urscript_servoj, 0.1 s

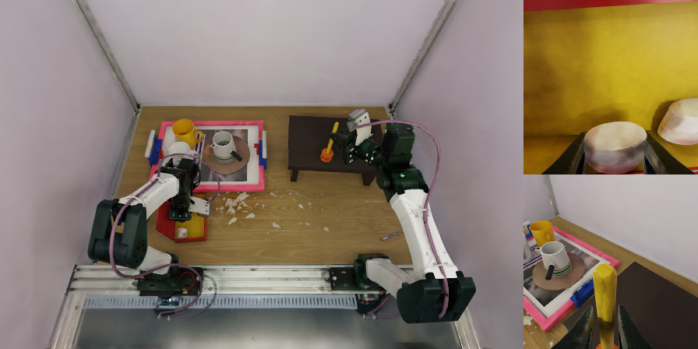R joints 3 60 59 -20 -34 -12, 330 -193 323, 75 59 -30, 62 -78 0, 10. L joints -12 84 46 -57 -10 75, 204 289 35, -4 18 -98, -100 -6 3, 28. Camera -173 16 950, 51 0 -86, 0 -100 0
servoj([0.0546, 1.0536, 1.0343, -0.3466, -0.5897, -0.2167]) # right
rq_move(228) # right
servoj([-0.2034, 1.4593, 0.8010, -0.9889, -0.1696, 1.3039]) # left
rq_move(175) # left

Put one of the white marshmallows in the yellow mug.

rq_move(255) # right
servoj([-0.2125, 1.4261, 0.8872, -1.1285, -0.1627, 1.2768]) # left
rq_move(185) # left
